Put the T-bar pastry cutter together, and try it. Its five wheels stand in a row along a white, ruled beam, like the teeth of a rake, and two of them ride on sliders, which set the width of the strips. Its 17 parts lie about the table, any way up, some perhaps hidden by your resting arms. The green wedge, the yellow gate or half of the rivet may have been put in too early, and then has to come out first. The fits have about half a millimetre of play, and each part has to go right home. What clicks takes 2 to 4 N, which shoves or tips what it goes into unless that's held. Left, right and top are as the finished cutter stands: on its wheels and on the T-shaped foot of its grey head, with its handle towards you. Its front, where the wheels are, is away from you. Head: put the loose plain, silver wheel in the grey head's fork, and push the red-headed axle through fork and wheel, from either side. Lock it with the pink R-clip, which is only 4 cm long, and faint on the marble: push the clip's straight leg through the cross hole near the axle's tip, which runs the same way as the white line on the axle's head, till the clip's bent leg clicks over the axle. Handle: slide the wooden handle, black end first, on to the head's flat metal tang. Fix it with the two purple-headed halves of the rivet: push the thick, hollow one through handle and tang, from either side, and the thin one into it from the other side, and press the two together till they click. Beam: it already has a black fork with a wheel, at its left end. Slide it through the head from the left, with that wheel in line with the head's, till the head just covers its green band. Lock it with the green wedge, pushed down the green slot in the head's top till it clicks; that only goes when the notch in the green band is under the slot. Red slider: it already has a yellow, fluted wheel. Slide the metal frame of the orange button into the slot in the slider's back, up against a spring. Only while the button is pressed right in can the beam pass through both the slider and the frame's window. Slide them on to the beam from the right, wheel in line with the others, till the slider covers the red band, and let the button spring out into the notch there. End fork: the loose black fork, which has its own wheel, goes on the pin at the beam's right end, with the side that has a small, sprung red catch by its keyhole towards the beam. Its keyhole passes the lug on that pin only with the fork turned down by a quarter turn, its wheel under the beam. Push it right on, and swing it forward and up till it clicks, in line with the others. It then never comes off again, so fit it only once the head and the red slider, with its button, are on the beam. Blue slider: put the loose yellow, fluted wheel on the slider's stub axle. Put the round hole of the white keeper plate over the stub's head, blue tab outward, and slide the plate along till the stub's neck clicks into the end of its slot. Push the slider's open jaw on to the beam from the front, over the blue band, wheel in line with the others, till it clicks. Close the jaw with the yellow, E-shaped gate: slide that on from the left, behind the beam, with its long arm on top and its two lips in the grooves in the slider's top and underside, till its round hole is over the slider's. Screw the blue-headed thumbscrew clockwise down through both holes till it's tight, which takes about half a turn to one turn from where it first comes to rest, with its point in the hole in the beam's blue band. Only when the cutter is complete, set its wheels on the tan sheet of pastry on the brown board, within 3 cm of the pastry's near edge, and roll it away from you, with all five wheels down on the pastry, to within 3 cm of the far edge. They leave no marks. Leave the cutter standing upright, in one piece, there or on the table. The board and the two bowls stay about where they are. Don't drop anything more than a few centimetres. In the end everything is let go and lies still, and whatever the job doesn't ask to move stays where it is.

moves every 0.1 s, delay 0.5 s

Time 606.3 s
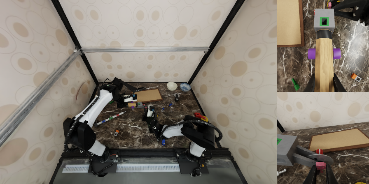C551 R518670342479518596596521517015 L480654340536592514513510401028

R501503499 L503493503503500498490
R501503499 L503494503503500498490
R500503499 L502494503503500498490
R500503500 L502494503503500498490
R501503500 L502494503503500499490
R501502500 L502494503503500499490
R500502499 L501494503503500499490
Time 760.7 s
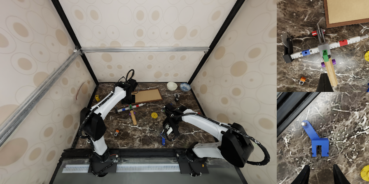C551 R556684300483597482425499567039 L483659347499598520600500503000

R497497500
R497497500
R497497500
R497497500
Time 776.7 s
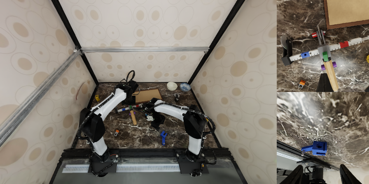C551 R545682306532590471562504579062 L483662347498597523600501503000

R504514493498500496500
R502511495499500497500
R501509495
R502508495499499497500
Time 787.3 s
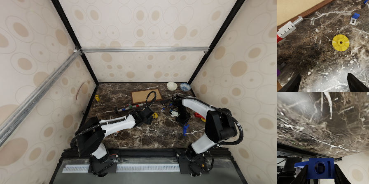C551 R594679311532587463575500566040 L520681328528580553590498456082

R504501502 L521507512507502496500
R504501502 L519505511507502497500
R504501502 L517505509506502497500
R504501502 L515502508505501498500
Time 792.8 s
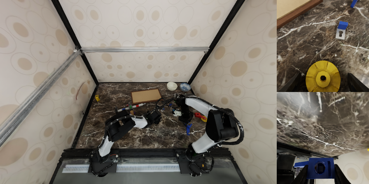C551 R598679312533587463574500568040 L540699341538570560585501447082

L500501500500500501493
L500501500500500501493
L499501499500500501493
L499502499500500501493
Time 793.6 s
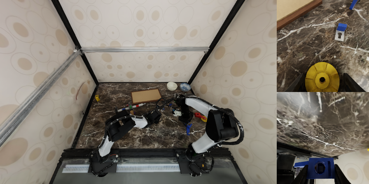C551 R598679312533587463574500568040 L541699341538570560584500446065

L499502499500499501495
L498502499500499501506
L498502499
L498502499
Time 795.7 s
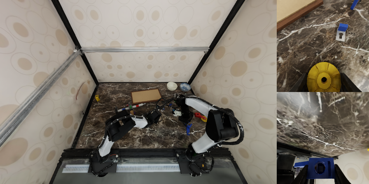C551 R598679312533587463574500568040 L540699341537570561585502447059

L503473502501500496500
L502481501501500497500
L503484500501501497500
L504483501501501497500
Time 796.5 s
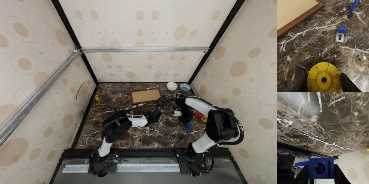C551 R598679312533587463574500568040 L539694341535572560585503447059

L505482501502501496500
L505482501502501496500
L505482501502501496500
L505483501501501496500
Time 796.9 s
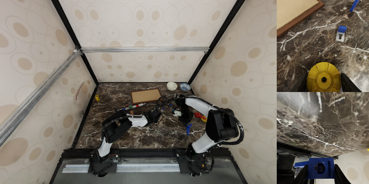C551 R598679312533587463574500568040 L539694341535572560585503447059

L504485501501500497500
L504486501501501497500
L505485501501501497500
L504486501501500497500
L505486501501501497500
L504486501501501497500
L504486501501500497500
L504486501501501497500
L504486501501501497500
L504486501501500497500
L505486500501501496500
R490499505502503502490 L502476496504500499500
R480497511503506504490 L499466493508500501500
R467495518505510507490 L495454489512499503500
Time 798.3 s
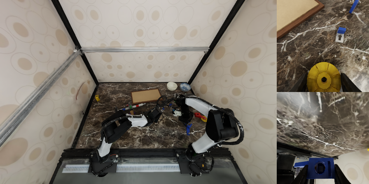C551 R598679312533587463574500568040 L539693341535572560585503447059

R458493521505512510490 L493449484514499506500
R457493516504513510490 L488456484513498508500
R457492513503514510490 L483462485513497511500
R455492512503515511490 L480466486514497512500
R457492512503515510490 L480468486513497512500
R455492514503516511490 L479466486514497512500
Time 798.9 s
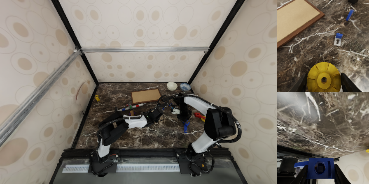C551 R592678318528590466577499563040 L540682339534567566585508448059

R454492515503516511490 L478466487514497512500
R456492514503515511490 L478469489514497512500
R454491515503515511490 L476473491514497512500
R453491517504515512490 L474478493515496513500
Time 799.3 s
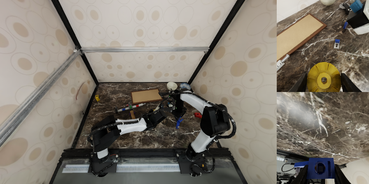C551 R581677324516594469584503554040 L537670334528560575585521451059

R454492518504515511490 L475481494514496512500
R453492519505515512490 L477493500511497510500
R451493521506516512490 L480503506508498507500
R453493522506515512490 L483509509506499504500
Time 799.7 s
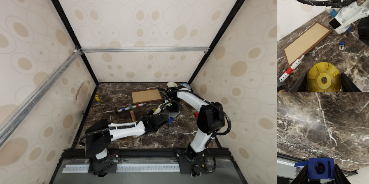C551 R569675329504596472590508542040 L534660330522551583583534456059

R453492523506514513490 L489506509505500501500
R456493522506513512490 L493500509504499498500
R459493520506511511490 L496497508503499497500
R463493517505510510490 L498497506503499498500
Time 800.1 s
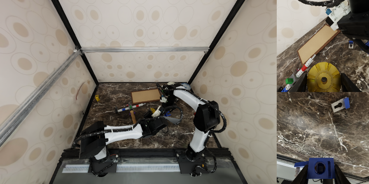C551 R558673334494597477594513530040 L528659329515545588579548462059

R469493515505508509490 L497499505
R473494514504507509490 L496500503
R475494513504505508490 L496501503
R476494512504504508490 L495501503
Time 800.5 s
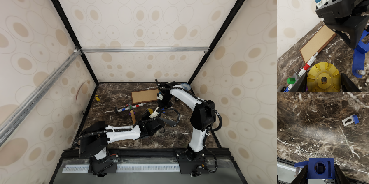C551 R548672340484597483596519520040 L525662331515543589578551463059

R476494511504503508490 L496501503
R477494511504503507490 L495501502
R477494511504503507490 L496501502
R478494511504503507490 L495501502
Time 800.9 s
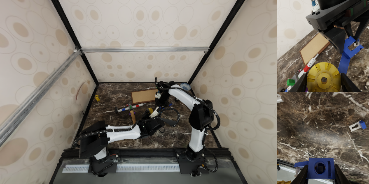C551 R543671342480597486597522513040 L525662331515542590578550463059

R481495509504502507490 L496501502
R483495508504501506490 L496501502
R484495507504500506490 L496501502
R485495506503499506490 L495501502
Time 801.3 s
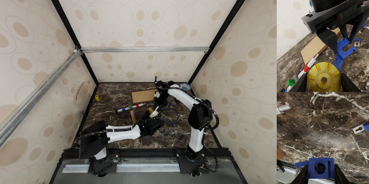C551 R540671344477597488597524510040 L525662331515542590578550463059

R486495506503499505490 L496501502
R486495505503499505490 L496500502
R486495505503499505490 L497500502
R486495505503499505490 L497500502
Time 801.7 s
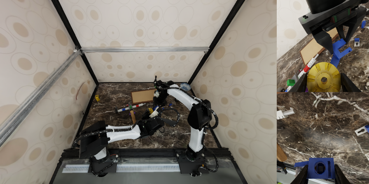C551 R539671345476597489597525508040 L525662331515542590578550463059

R486495505503499505490 L497500502
R487495505503499505490 L497500502
R488496505503500505490 L497500502
R492497504502500504490 L497500501
R495498503 L498500501
R496498502
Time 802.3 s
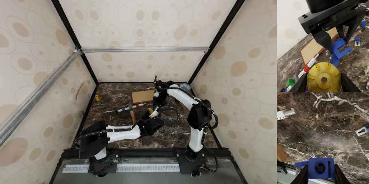C551 R538670345476596489596525508040 L525662331515541590578550463059

R496498502
R496499502
R496499502
R497499502
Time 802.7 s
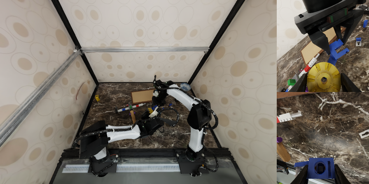C551 R536670345473596491596528509040 L524662332514541590578551464059

R497499502
R497499502
R497499502
R497499502
R497499502
R497499502
R498499501
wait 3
L500502501499500499500
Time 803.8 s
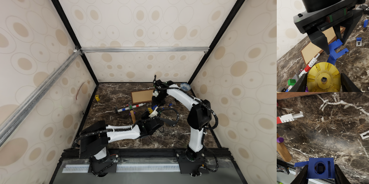C551 R536670346472596491595529509040 L524662332514541590578551464059

L500504503
L500506505499501498500
L501508505499501498500
L503507503498502498500
L506505500498503498500
L507505499498503499500
L506506498498503500500
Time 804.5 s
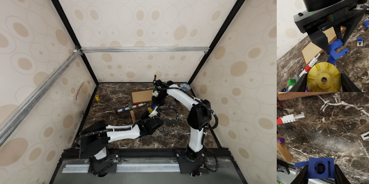C551 R535670346471595492595529509040 L523663333513541590579550465059

L505506498498503500500
L505506498498503500500
L505506498498503500500
L505506498498503500500
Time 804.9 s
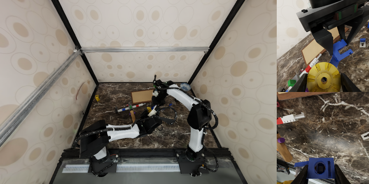C551 R535670346471595492595529509040 L523663334514540591580549466059

L505506498498503500500
L505506498498502500500
L505505498497502500500
L505505498498502500500
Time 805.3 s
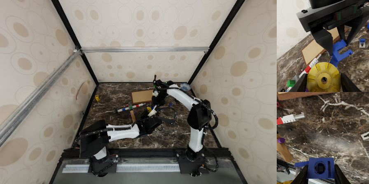C551 R535670346471595492595529509040 L523663334514540591580549466059

L505505499498502500500
L505505498498501500500
L505504498499500500500
L505504498
L505504498
L505505498
L504505498
L504504499
L504503499
L504503499
L504503499
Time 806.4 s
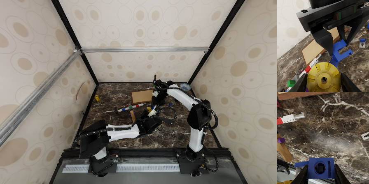C551 R535670346471595492595529509040 L523663334514540591580549466059

L503503499
L503502500
L502500500
L502499500
hold
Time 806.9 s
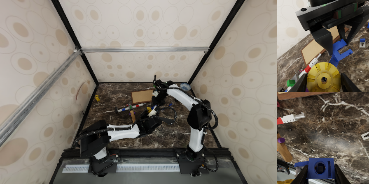C551 R535670346471595492595529509040 L523664334513540591580549466059

L502500499
L502500499
hold
L502500500
L502500500
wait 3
L502501499499500500500
L502502498498499500500
L502502498
L501502498
L500502497
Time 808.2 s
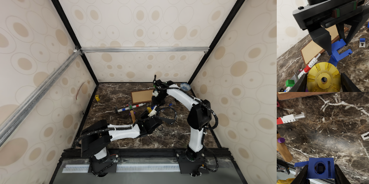C551 R535670346471595492595529509040 L523664334513540591580549466059

L500502497
L501501497
L501501498
L501501498
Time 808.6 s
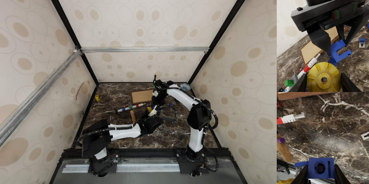C551 R535670346471595492595529509040 L524664335512542590581548467059

L501501498
L501501498
L501501498
hold
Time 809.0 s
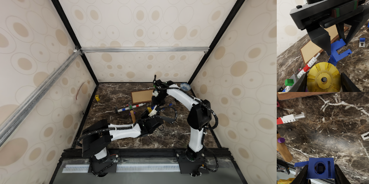C551 R535670346471595492595529509040 L524665334512542590581548467059

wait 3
L499502501
L498504502499499500500
L498504502
L498502502
L498501502
L498501502
L498501502
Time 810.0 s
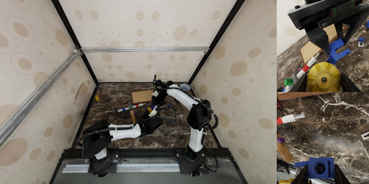C551 R535670346471595492595529509040 L524665334512542590581548466059

L499501502
L499501502
hold
L499500502
L498501502
L499501502
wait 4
L499500502
L498500502
L498500502
hold
hold
hold
L499502501499500500500
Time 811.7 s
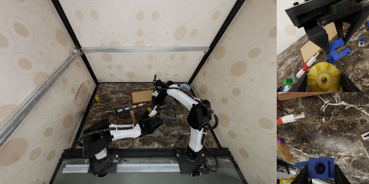C551 R535670346471595492595529509040 L524665334512542590581548467059

L499504501
L499503501
L499503501
L499503500
L499503500
L499503500
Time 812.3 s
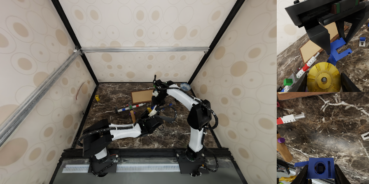C551 R535670346471595492595529509040 L523666335512543590581548467059

L499503500
L499503500
L499503500
L499503500
L499502500
L499502500
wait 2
L499503501501500499500
L498505502
L498506503
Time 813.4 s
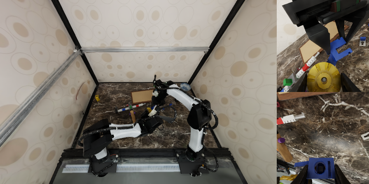C551 R535670346471595492595529509040 L523666335511543590581548467059

L498506504501501500500
L498506504
L499505504502501501500
L499504503
L499504503502501501500
L498504503
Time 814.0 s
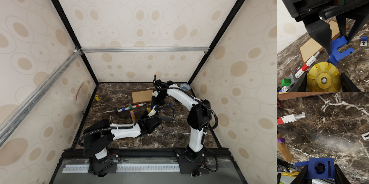C551 R535670346471595492595530509040 L522668336511542590582547467059

L498503503
L498503502
L498503501
L498503501
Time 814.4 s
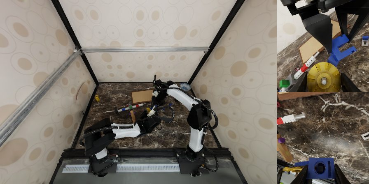C551 R535670346471595492595529509040 L522669336512541590582547467059

L498503501
L498503501
L498503501
L498503501
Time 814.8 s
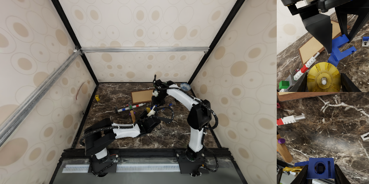C551 R535670346471596492595529509040 L522669337513540591582547467059

R500500498 L498503500
R500500498 L499502500
R501500498 L499503500
R501500498 L498502500
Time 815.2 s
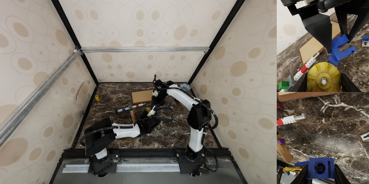C551 R535670347471596493595529509040 L522669337513540591582547467059

R500500498 L499501499
R500500497 L499500499499500500500
R500500497
R500500498
R500500498
R500500498
R500500498
R500500498
R500500498
R500500498
R500500498
R500500498
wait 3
L499500500500499501522
L499500500500499501522
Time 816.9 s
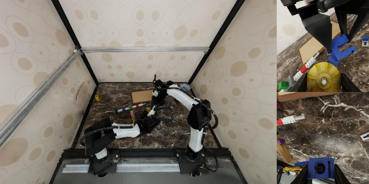C551 R535670346472596492595529509040 L522669337513541590582547467059

L501498500501500499513
R499500508504500499490 L506493500502500496500
R499500509504500499490 L508492500503501495500
R500501509504500499490 L508491500503501495500
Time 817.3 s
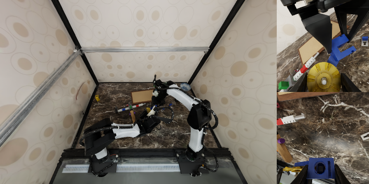C551 R535670345471595491595530509040 L522670337513542590581548466067

R500502508504500499490 L509491500503501495500
R501504506503500499490 L509491500503501495500
R501504506503501499490 L509491500503501495500
R501504506503501499490 L509490500503501495500
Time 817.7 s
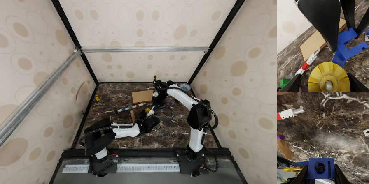C551 R535669344471595489595530509040 L520672337510544589580550466080

R501504506503500499490 L509490500503501494500
R501504506503500499490 L509490501503501494500
R501504506503501499490 L509490500503501494500
R500504506503501499490 L509491500503501494500
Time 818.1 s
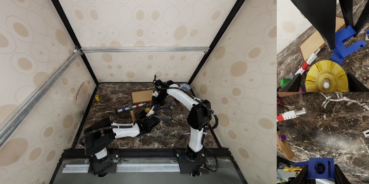C551 R535669344471595489595530509040 L519672337510544589579550466080

R500504506503501499490 L509490501503501494500
R500504506503501499490 L509490501503501494500
R501504506503501499490 L509490500503501494500
R501504506503501499490 L509490500503501495500
R501504506 L509490501503501494500
R501504505 L509490501503501494500
R501504505 L509490501503501494500
R513504509502503498490 L506490496502501496500
R524504512502505498490 L504490491502500497500
R537505514502507498490 L500489484501500498500
R546504515502509498490 L494489479500500499500
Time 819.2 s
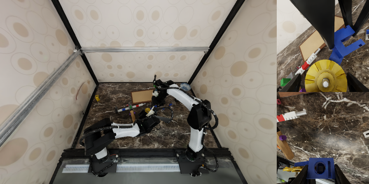C551 R535669345470595489595531509040 L520672337510544589579550466080

R546500514503508499490 L491488475500500500500
R545498512504508499490 L496493479497501498500
R544499510504507499490 L504498483494503496500
R543500507503507499490 L510502486492505495500
R544501506503507499490 L521503492489508493500
R545501504503507499490 L530501499488509490500
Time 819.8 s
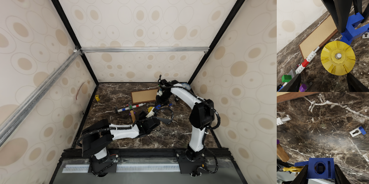C551 R547670348470595490595530499040 L518670332511546588579549464080

R544501502503507499490 L536499505488509489500
R544501500503508499490 L539505511488509489495
R544501498503508499490 L539512513487510491495
R543501497503508499490 L539514513487510492493
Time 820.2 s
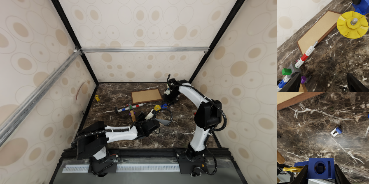C551 R561670351470595494595530490040 L518672328513552584579546459080

R543501495503508499490 L543512515487511491493
R543502492503508499490 L545511517488511491493
R542503490503507499490 L544511517488511491493
R542502488503508500490 L543514517489511492493
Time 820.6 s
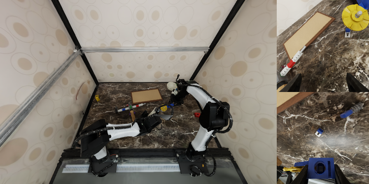C551 R576670350469595496593530480040 L527674331524561576579533449076

R541503487503508500490 L542515516490511493493
R538503486502508500490 L540516516491511493493
R525502491502504499490 L530510509494509495493
R517502493502502499490 L525510508496508496493
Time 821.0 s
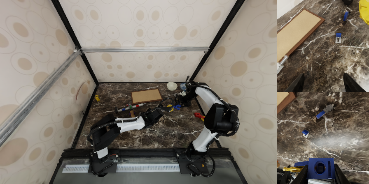C551 R590671347469595500590530469040 L538678338534568565578519440066

R512502493502501499490 L524509507498506497493
R512502493502502499490 L524509510499506497493
R513501494502503499490 L521510509499505498493
R511501496502502499490 L517508508499504498493
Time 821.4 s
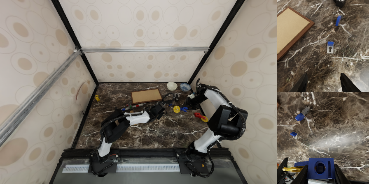C551 R603671343468595504586530460040 L548684345541572556575508434055

R508502496 L516505507500504498495
R507502497501501499490 L515504506500504498500
R505502498 L514504505501504498500
R504501498 L513505505501503498500
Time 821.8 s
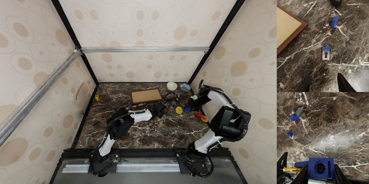C551 R606672341468595505586531459040 L552688347544573552573504432045

R503501499 L513505505502503499500
R503501499 L513503505502503498500
R503501499 L512500504502503498500
R503501499 L510498503502503498500
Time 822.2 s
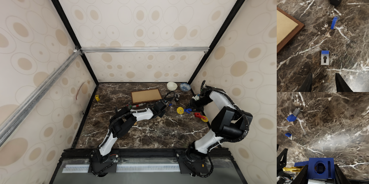C551 R607672340469595505585531458040 L555690349545574550572502431041

R503501499 L510497504503502498500
R503501499 L509498503502502498500
R502501500 L509498503502502498500
L509498503502503498500
